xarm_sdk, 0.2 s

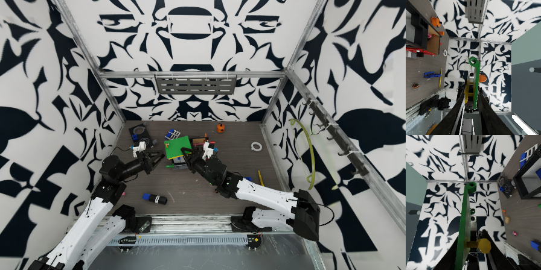R 234 27 329, 69 73 -3, -1 -3 -100, 30. L 220 125 330, 52 -85 0, 3 2 100, 27. Camera -129 -46 891, 63 -2 -77, -1 -100 1
right.set_servo_cartesian([233.7, 27.3, 328.9, -91.5, -0.7, -43.3])
right.set_gripper_position(280)
left.set_servo_cartesian([220.3, 125.4, 330.2, 89.7, 1.9, 31.6])
left.set_gripper_position(251)

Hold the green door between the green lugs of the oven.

right.set_gripper_position(0)
left.set_servo_cartesian([220.3, 125.4, 340.2, 88.8, 0.2, 31.6])
left.set_gripper_position(258)
